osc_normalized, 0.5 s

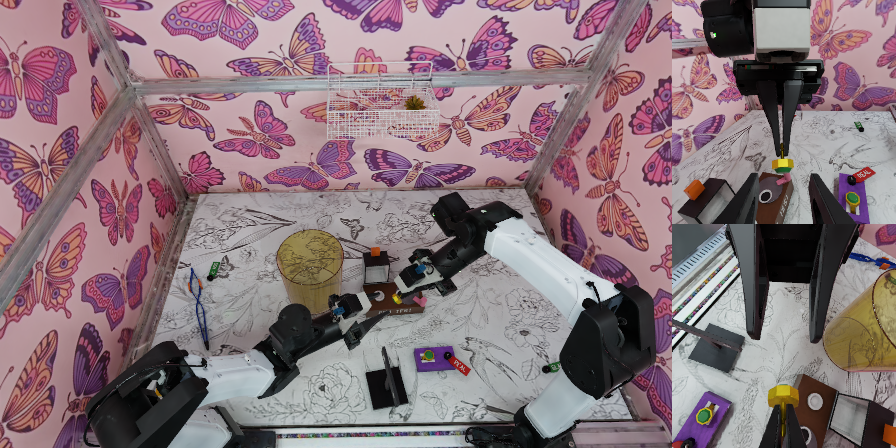R 252 -71 208, -20 67 -71, 86 47 20, 3. L 220 -13 219, 41 -91 1, -89 -40 -20, 36. Camera -117 66 887, 64 0 -77, -2 -100 -2

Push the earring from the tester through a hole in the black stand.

[-0.042, -0.015, 0.065, 0.126, 0.077, -0.045, 1.00, -0.001, -0.003, 0.005, 0.000, 0.000, 0.000, 0.21]
